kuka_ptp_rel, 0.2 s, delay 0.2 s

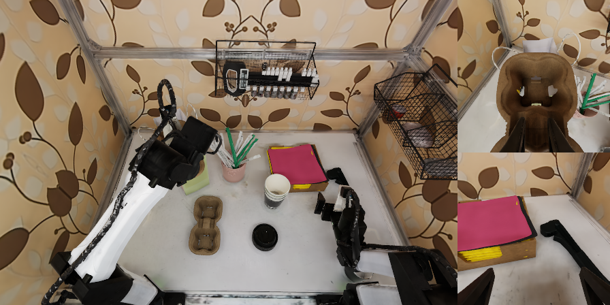R joints 5 78 7 54 13 4, 332 -311 98, 95 -14 -27, -14 -99 1, 94. L joints -37 86 110 -79 -44 -45, 331 212 383, 76 30 -58, 39 -92 3, 24. Camera -90 65 887, 62 1 -78, 1 -100 0

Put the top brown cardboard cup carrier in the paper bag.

L: PTP_REL {A1 3.07, A2 5.18, A3 5.22, A4 0.68, A5 0.86, A6 1.19}
L: GRIP(20.8)
